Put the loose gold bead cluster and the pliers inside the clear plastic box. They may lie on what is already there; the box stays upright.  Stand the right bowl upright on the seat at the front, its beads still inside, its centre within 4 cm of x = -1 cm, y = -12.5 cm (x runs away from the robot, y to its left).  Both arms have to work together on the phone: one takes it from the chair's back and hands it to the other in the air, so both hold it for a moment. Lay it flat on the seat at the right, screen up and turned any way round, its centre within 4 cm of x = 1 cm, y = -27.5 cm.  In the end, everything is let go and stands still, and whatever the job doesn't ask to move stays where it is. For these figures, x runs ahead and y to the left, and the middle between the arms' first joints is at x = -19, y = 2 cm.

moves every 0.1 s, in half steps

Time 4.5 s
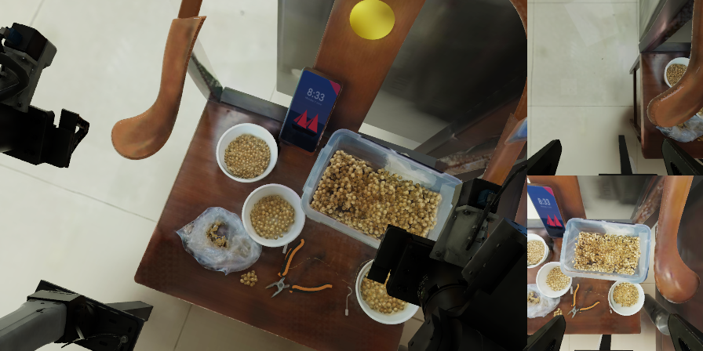C576 R550639261517587547594500466092 L430641305517587546594500465093

R481522495500500500488
R464544491502502499488
R450556487502502499474
R447552484504506499480
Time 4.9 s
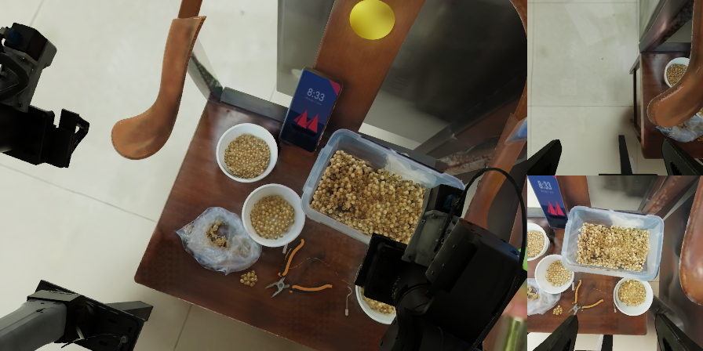C576 R544648260515588546595499470066 L430641305517587546594500465093

R452554486503510500491
R468538490503510500500
R470540489503512500473
R467546491504512499473
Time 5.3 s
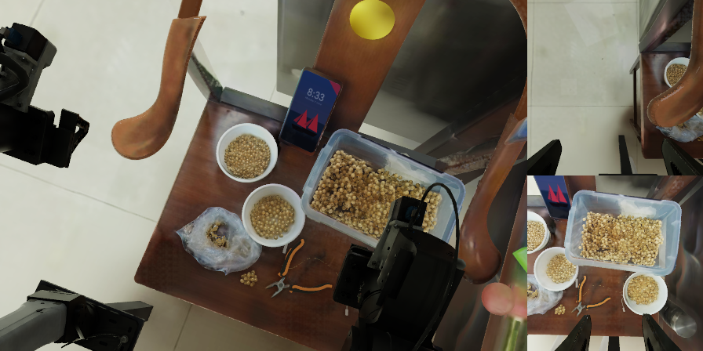C576 R536658259515588545595499469041 L430641305517587546594500465093

R456558488503510500488
R471540490504512502500
R474540491504512502500
R468546493506512500500
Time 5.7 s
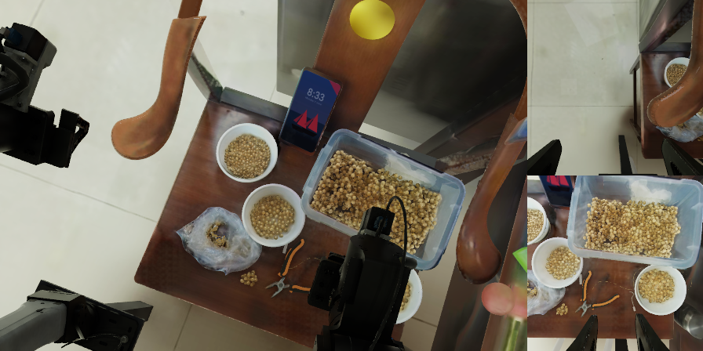C576 R530667257515589544595499468035 L430641305517587546594500465093

R457560489503510500500
R472542492503512500500
R475542492504514499500
R471546496507514499500
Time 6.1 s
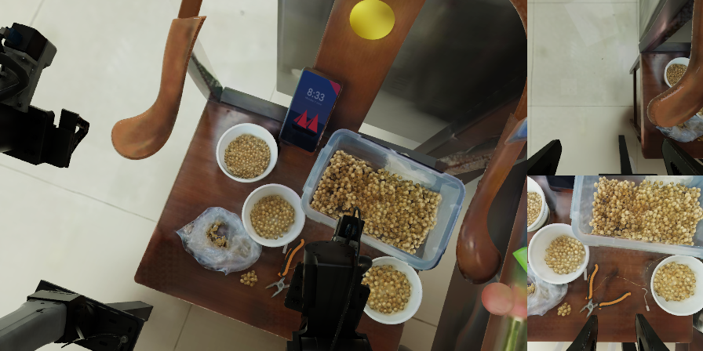C576 R523677256516589543595499468035 L430641305517587546594500465093

R463560490503512500500
R476542494503514500500
R476542494506514500500
R475544498507514499500
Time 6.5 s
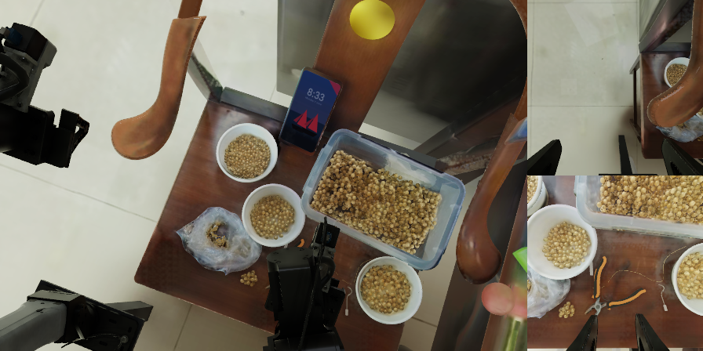C576 R516687254516589542594498467035 L430641305517587546594500465093

R471548493506512500500
R478540495506512500500
R489526499506512500500
R492522499503512500500
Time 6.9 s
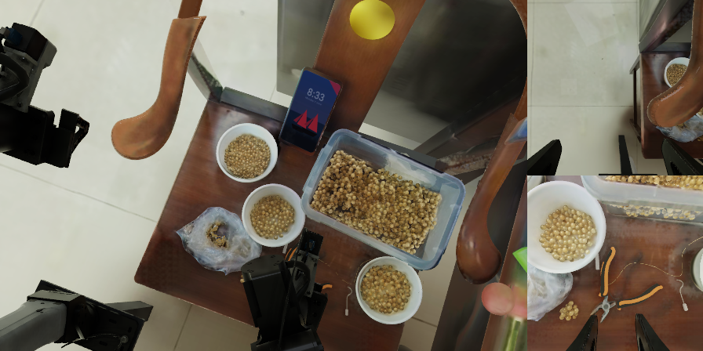C576 R512694253516589542594499466035 L430641305517587546594500465093

R490520501504510499500
R490520501504508499500
R493516501504508499500
R493514501503508500500
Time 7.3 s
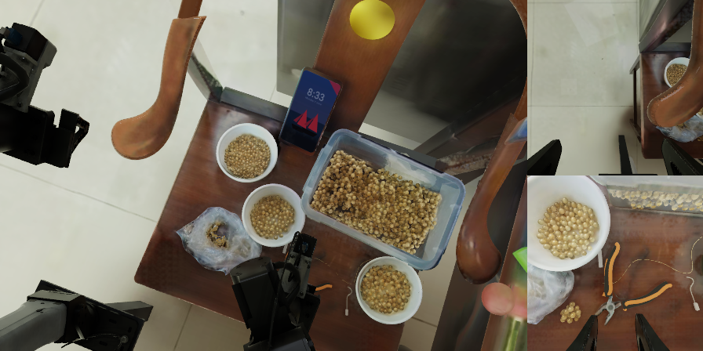C576 R510697253517589542593499464035 L430641305517587546594500465093

R493512501503508500500
R493514501504506499500
R494512502504506499500
R498508501504506499500
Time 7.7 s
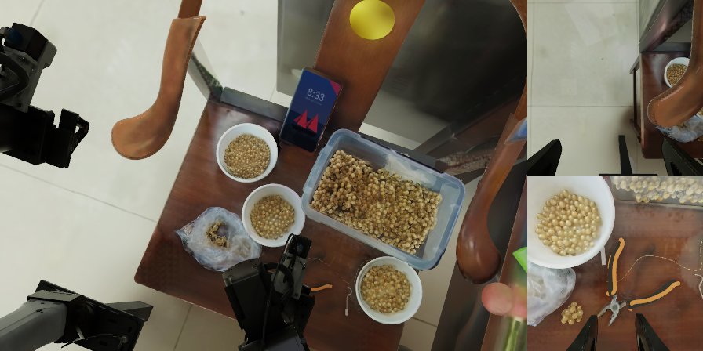C576 R508699252517589541593499464035 L430641305517587546594500465093

R501504502504506499500
R501500504504504499500
R501498504
R501498504
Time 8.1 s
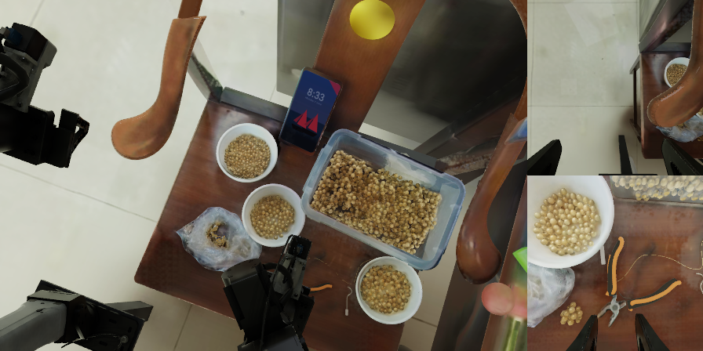C576 R508700252517589541593499463035 L430641305517587546594500465093

R501498504
R503498503
hold
hold
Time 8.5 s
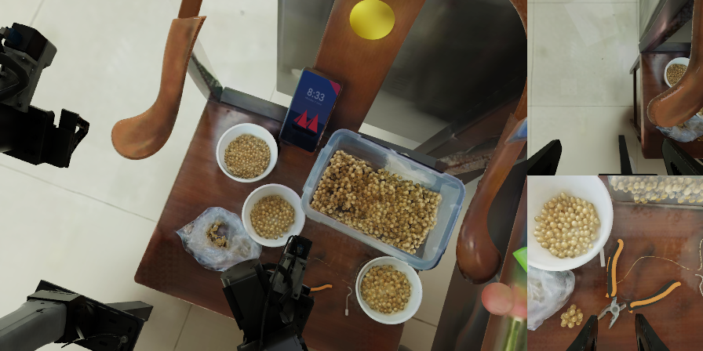C576 R508700253518589542593499462035 L430641305517587546594500465093

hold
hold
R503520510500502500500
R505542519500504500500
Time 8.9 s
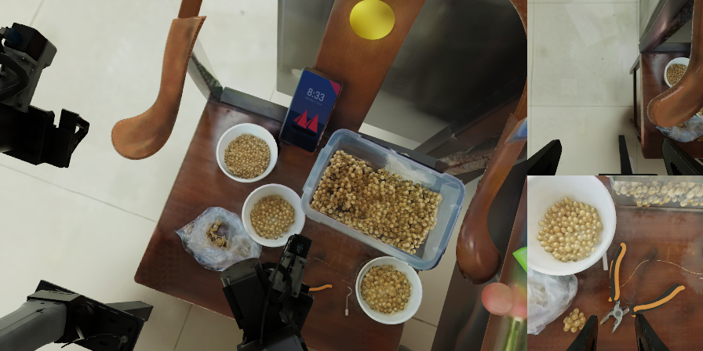C576 R508701255518588545592501462035 L430641305517587546594500465093

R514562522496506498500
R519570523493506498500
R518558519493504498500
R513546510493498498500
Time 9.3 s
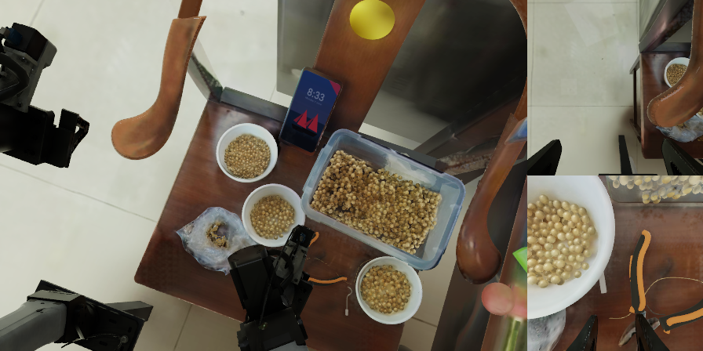C576 R510711260520587544590501457035 L430641305516587546594501465093

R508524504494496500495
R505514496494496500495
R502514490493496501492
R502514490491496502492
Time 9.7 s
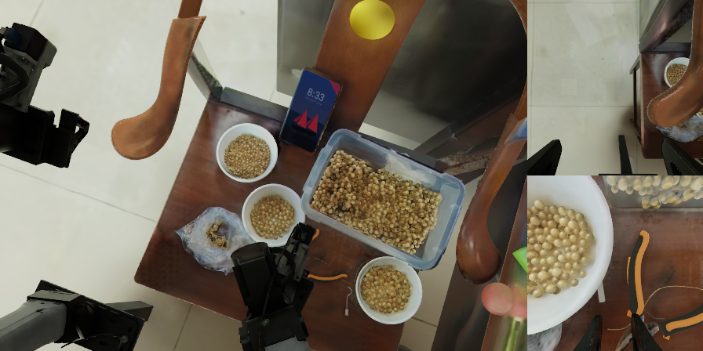C576 R511711261521587545590500457028 L430641305516587546594501465093

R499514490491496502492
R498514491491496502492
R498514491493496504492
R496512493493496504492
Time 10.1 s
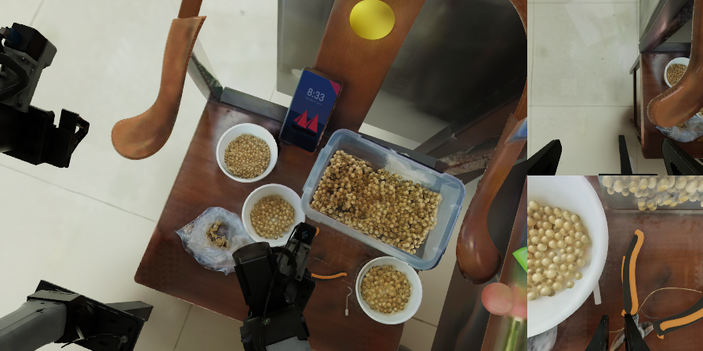C576 R512712261522586545590499457015 L430641305516587546594501465093

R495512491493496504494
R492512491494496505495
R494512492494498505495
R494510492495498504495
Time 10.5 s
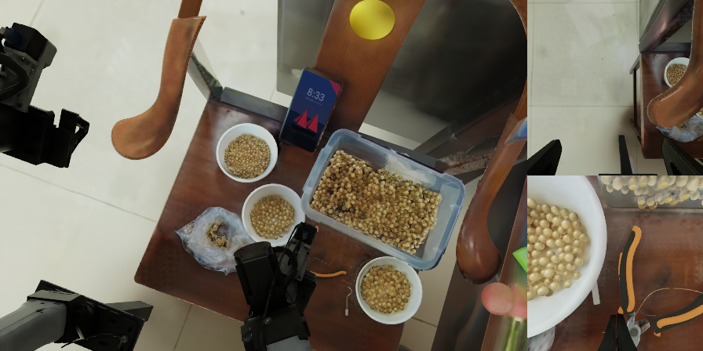C576 R511712260521587544591499458001 L430641305516587546594501465093

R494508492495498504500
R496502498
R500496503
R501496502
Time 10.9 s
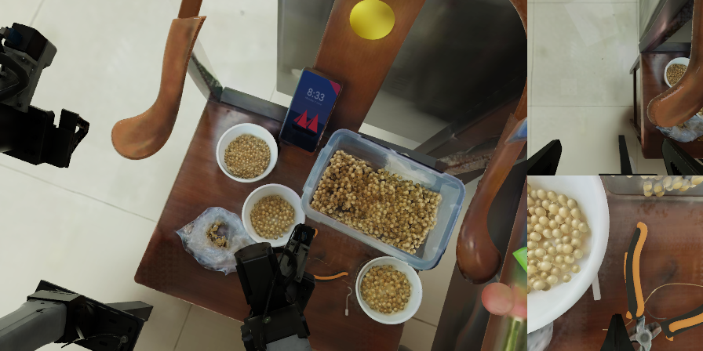C576 R511714259520588542591499458000 L430641305516587546594501465093

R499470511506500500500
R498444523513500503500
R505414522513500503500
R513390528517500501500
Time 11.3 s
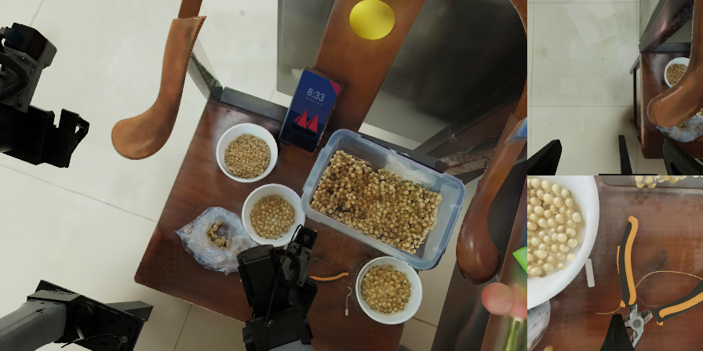C576 R511712256519590538591498459000 L430641305516587546594501465093

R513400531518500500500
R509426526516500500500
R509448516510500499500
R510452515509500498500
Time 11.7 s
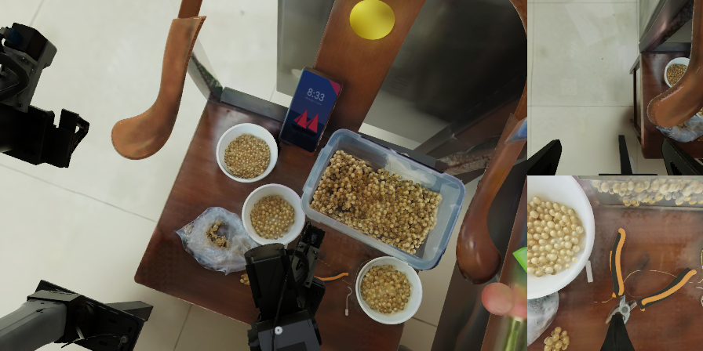C576 R513704256519591537591498459000 L430641305516587546594501465093

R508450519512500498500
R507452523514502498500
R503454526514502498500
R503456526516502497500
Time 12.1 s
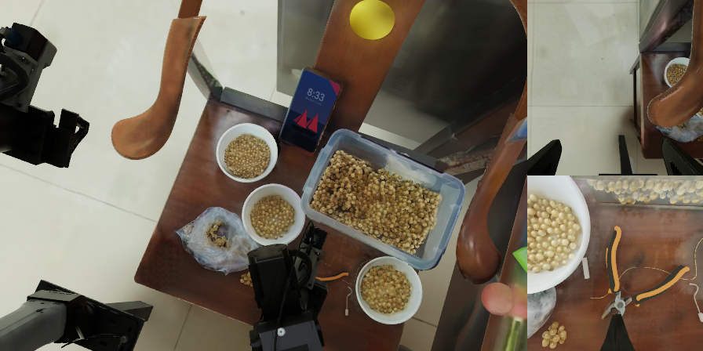C576 R514703255519591536591497459000 L430641305516587546594501465093

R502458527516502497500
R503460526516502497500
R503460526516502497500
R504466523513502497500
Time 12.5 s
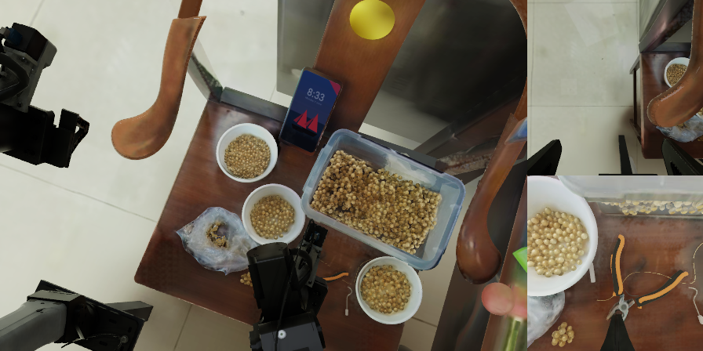C576 R514700257518590540591500459000 L430641305516587546594501465093

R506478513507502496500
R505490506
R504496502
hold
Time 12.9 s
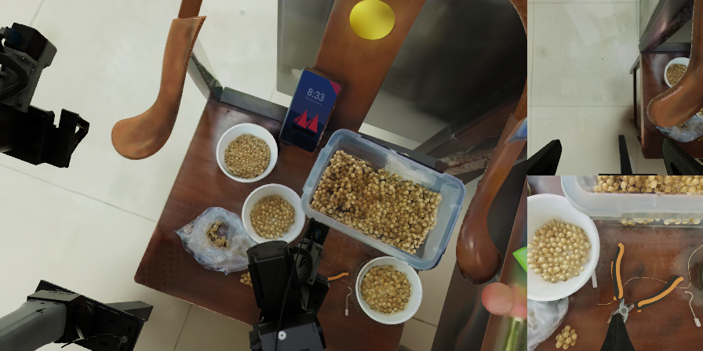C576 R514698258519589542591500459000 L430641305516587546594501465093

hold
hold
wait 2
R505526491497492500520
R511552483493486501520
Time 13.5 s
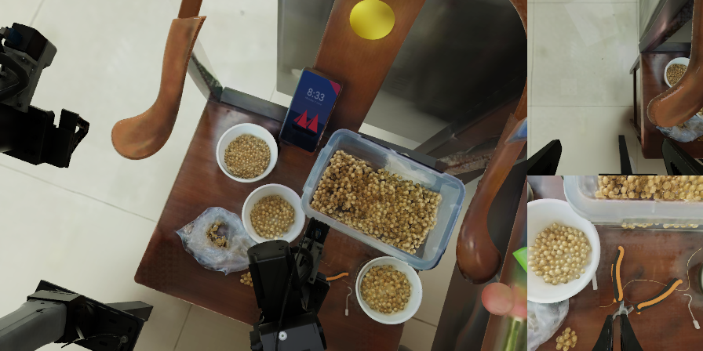C576 R515698259520588544591500459014 L430641305516587546594501465093

R516576481489482499526
R511594475480480501515
R504586492484482503507
R500580500487486503500
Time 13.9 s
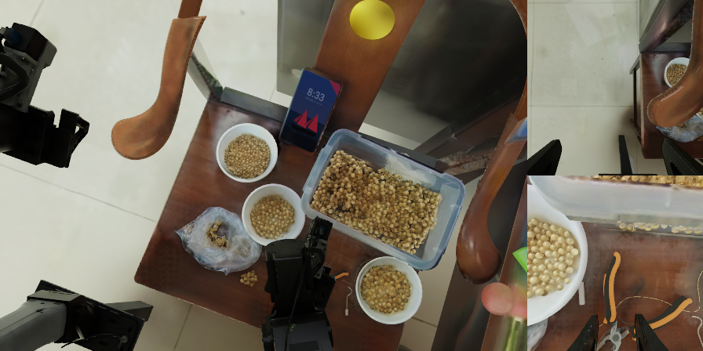C576 R518706262518587545594499465034 L430641305516587546594501465093

R497562505491490505500
R497550503494494505500
R496540493494496505494
R495536481491496505494
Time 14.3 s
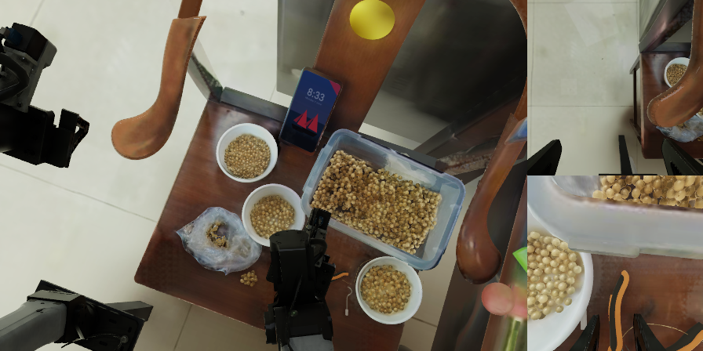C576 R518709266517586548594499467030 L430641305516587546594501465093

R495536475488496505489
R495534475488498505489
R495534475490498506489
R495532475490498506490
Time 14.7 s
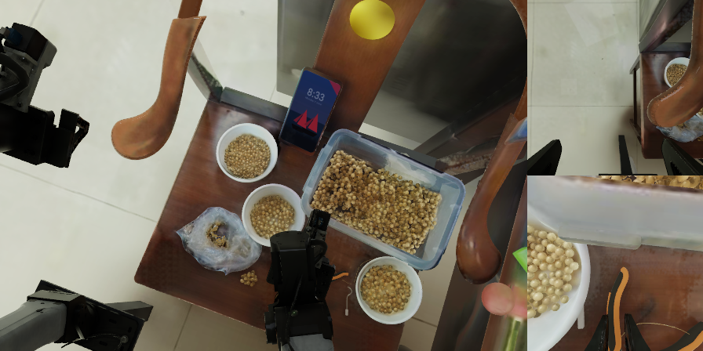C576 R518710265517587547595499467014 L430641305516587546594501465093

R496526480491498505492
R497522484491498502494
R500520482493500501495
R502520480492500499500
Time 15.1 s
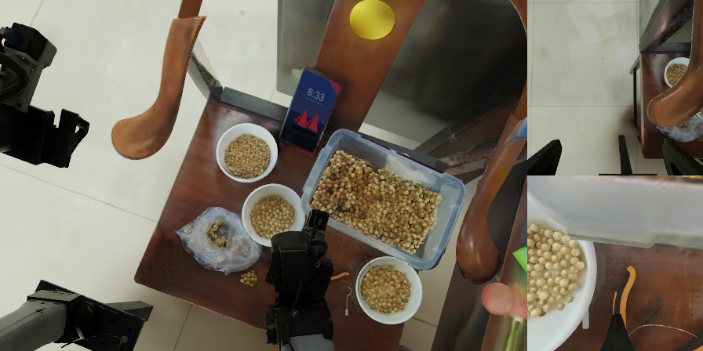C576 R517711266514587548595502468000 L430641305516587546594501465093

R505520481492500499500
R505520481492500499500
R505520481490500498500
R500492487496502498500
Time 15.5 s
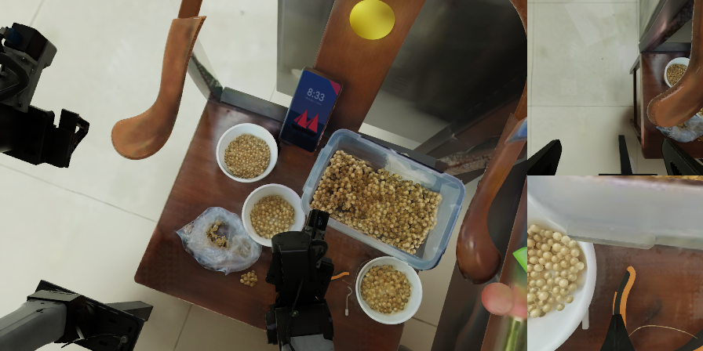C576 R517711266514587548595502469000 L430641305516587546594501465093

R496464495503502500500
R486436483
R476408481507502502500
R477408501514502501500
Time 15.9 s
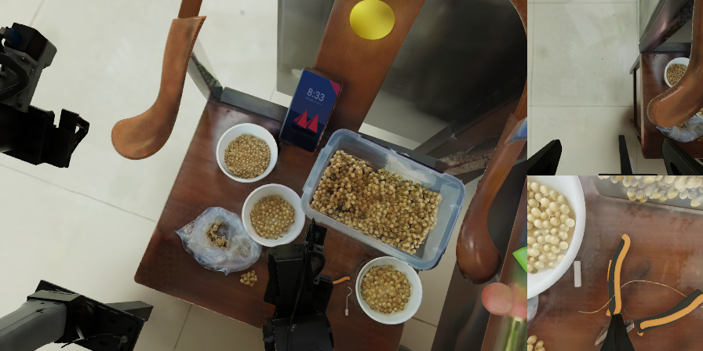C576 R516708256513591539595499470000 L430641305516587546594501465093

R484418524521506500500
R491442521517506499500
R493450514514506498500
R494448515514506498500
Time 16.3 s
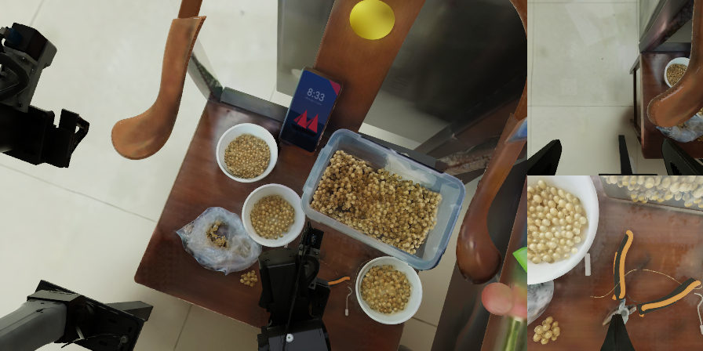C576 R514705254514592538595498470000 L430641305516587546594501465093

R494446518514506498500
R495448522517506499500
R496450527518504500500
R498452528518504500500
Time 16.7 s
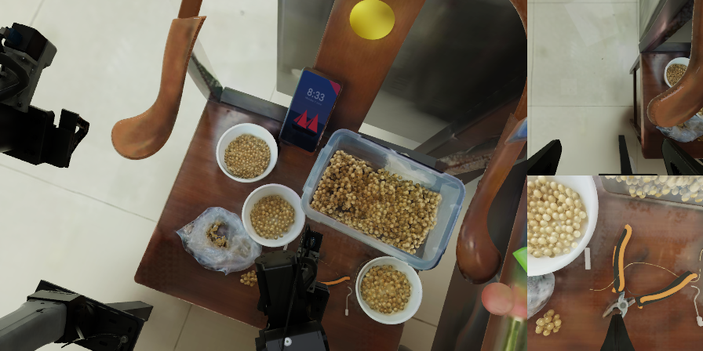C576 R514704253514592537595498469000 L430641305516587546594501465093

R498454528517504499500
R498454528517504499500
R496454529518504500500
R498464523516504500500
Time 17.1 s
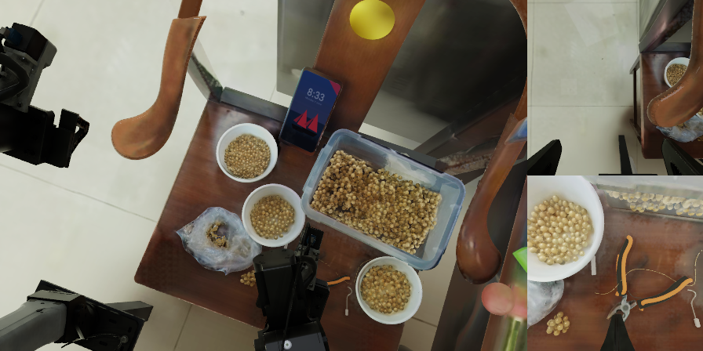C576 R513700255514590541595500469000 L430641305516587546594501465093

R500480513509502498500
R500492506
R500496503
hold
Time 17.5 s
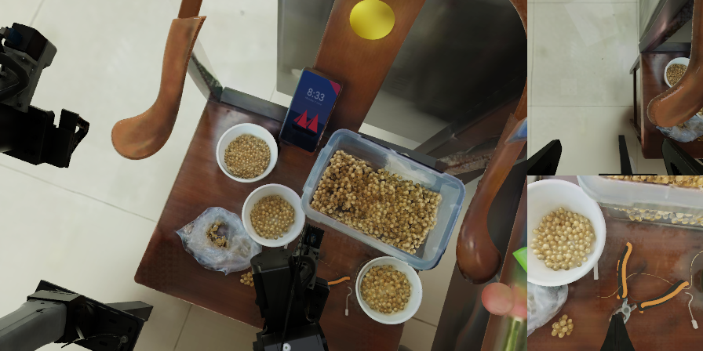C576 R513698256515589544595499468000 L430641305516587546594501465093

hold
hold
R508526494496498501522
R517552486492498499522
R518562477486496499512
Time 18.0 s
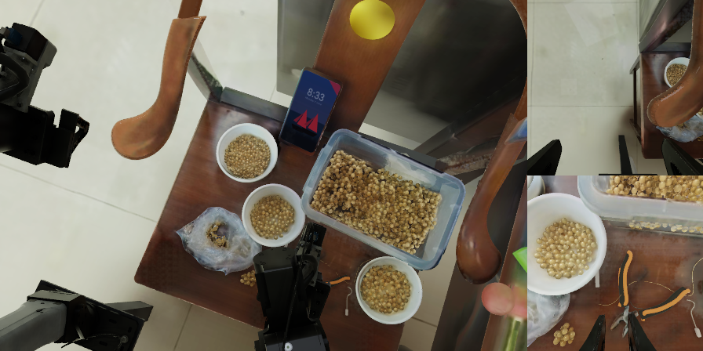C576 R515699258516587546594500467022 L430641305516587546594501465093

R518580472480494498513
R514578483484494500513
R511576483486492502506
R509566482486492502500
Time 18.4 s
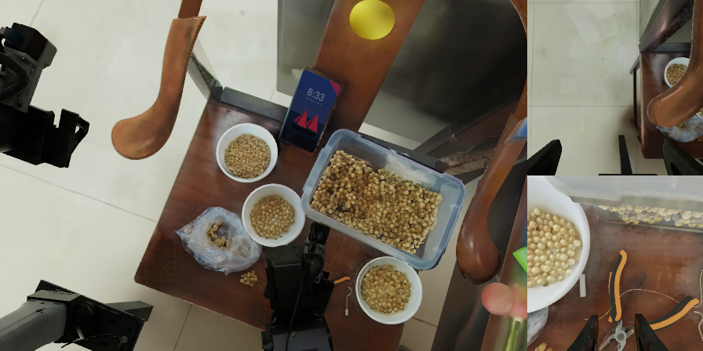C576 R517706259517588545594499467034 L430641305516587546594501465093

R505556488487492503500
R502548490488494502500
R500546487488494502500
R499542480487494503500
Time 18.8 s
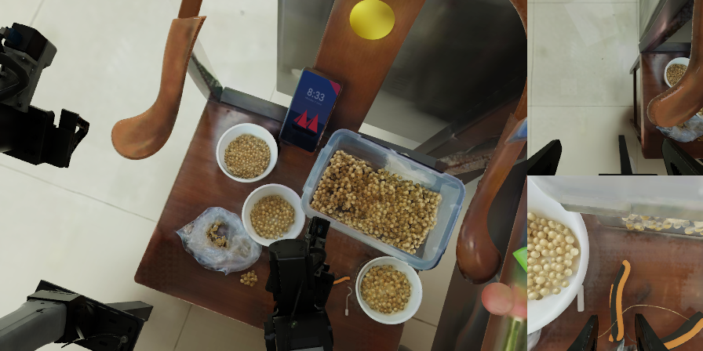C576 R518709262516587546595499468034 L430641305516587546594501465093

R500540482490496503500
R501536486493496504500
R503536487493496504500
R501536483490496503500
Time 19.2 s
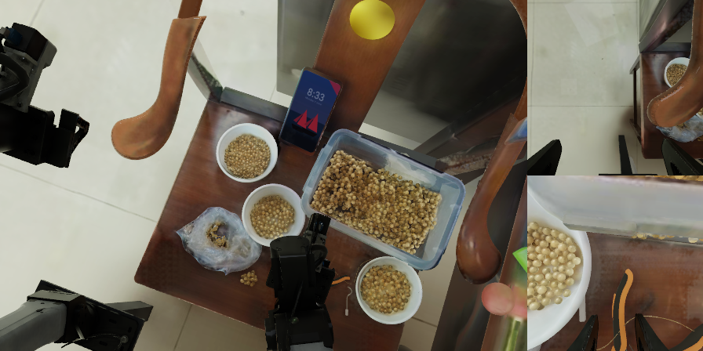C576 R518709264516586548595501468034 L430641305516587546594501465093

R499536477487496503500
R499534474487496503500
R499530474490496503500
R499530474490496503500
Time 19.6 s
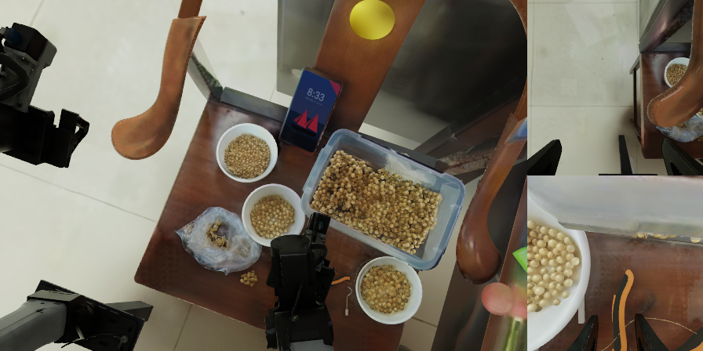C576 R518711264516587547595500468034 L430641305516587546594501465093

R499530474490496503500
R499524480491496502500
R498516488494496502500
R498508494
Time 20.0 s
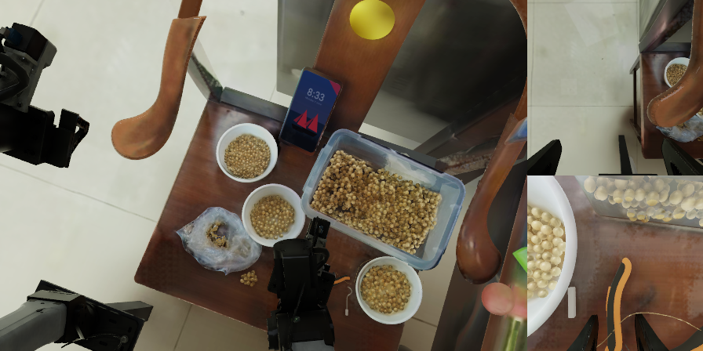C576 R518714262515588544595500469034 L430641305516587546594501465093

R500504497
hold
hold
hold
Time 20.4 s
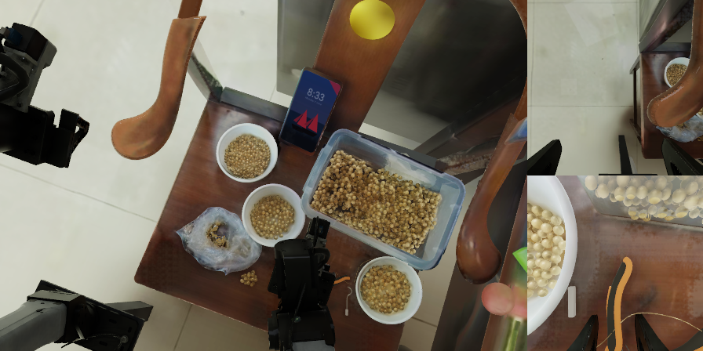C576 R518714262514589544595500470034 L430641305516587546594501465093

hold
R502502499499500498494
R500502497499500498494
R500502497499500498488
R500502497499502498488
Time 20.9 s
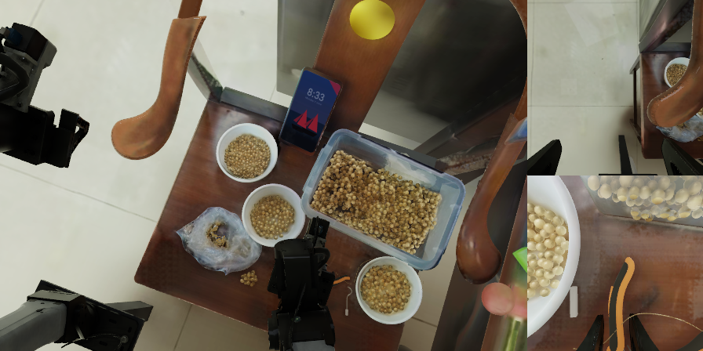C576 R518714262513589545595501470024 L430641305516587546594501465093

R500502497499502498488
R503502497499502498490
R503502497499502498492
R503502497499502498494
